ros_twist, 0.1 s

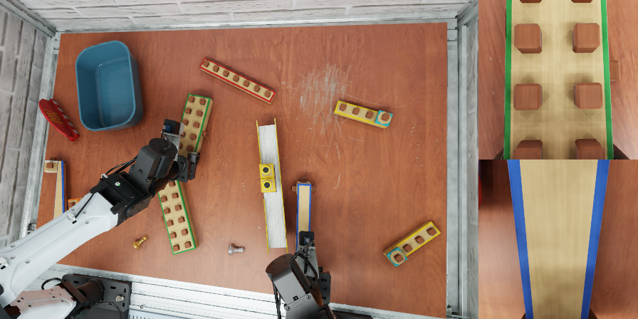R 126 -234 21, 16 1 -99, 2 -100 0, 31. L 387 85 21, 49 -9 -87, -18 -98 0, 63. Camera 318 -181 696, 9 17 -98, 7 -98 -17

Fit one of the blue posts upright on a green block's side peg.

right_twist: {linear: {x: 0.031, y: -0.065, z: 0.131}, angular: {x: -0.04, y: -0.18, z: 0.16}}
right_gripper: {position: 0.000}
left_twist: {linear: {x: -0.001, y: 0.000, z: 0.117}, angular: {x: -0.13, y: 0.05, z: -0.37}}
left_gripper: {position: 0.023}
